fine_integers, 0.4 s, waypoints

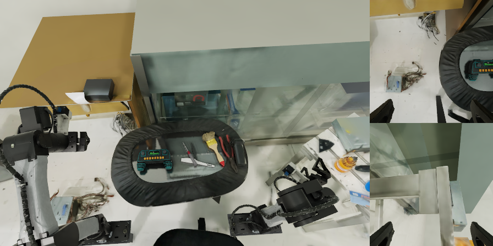R 196 -569 111, 89 -44 -13, 5 -19 98, 93. L 272 350 308, 48 1 -87, -2 -100 -2, 93. Camera -87 -35 978, 52 -1 -85, -6 -100 -2
19573,-56854,11141,15843,8265,9250,9320,27154,35049,30838,-30284,404,-7821,9320

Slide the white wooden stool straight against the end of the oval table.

19173,-57113,11958,14506,8843,8647,9320,27153,35048,30839,-30284,404,-7821,9320
